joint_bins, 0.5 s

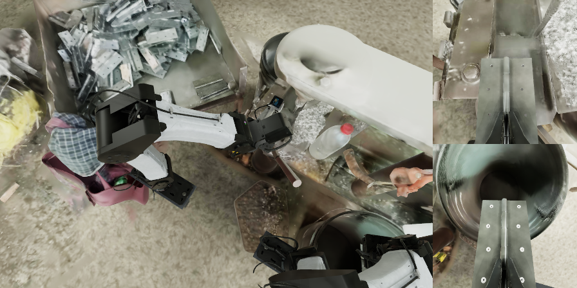R joints -46 63 34 -49 8 21, 118 -387 57, 4 -26 -97, -93 -37 6, 7. L joints -46 86 45 -17 -23 -37, 295 26 79, 63 -8 -77, -6 -100 6, 7. Camera -46 -4 756, 30 19 -93, 53 -85 0

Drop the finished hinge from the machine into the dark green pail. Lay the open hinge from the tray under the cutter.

126 132 127 133 127 126 98 128 128 128 129 128 128 0
